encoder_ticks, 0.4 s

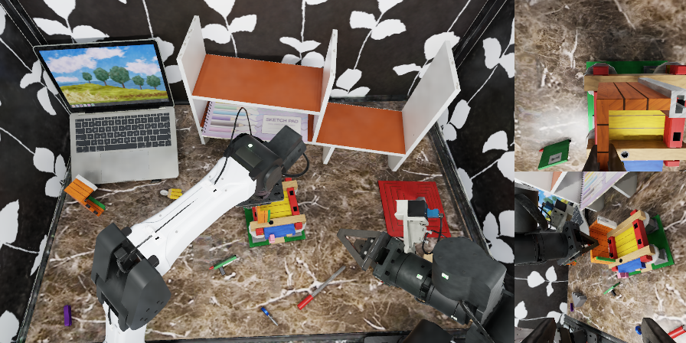R joints 39 34 46 -39 -4 63, 183 -140 269, 64 60 -47, -3 -60 -80, 72. L joints -45 117 110 -74 -12 -50, 330 29 157, 26 3 -97, 12 -99 0, 7. Camera 22 40 818, 49 -2 -87, -3 -100 1
2497,2440,2572,1599,2007,2769,72,1536,3381,3296,1210,1914,1477,7

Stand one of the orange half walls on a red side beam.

2497,2440,2572,1600,2007,2769,73,1535,3381,3290,1212,1914,1477,0
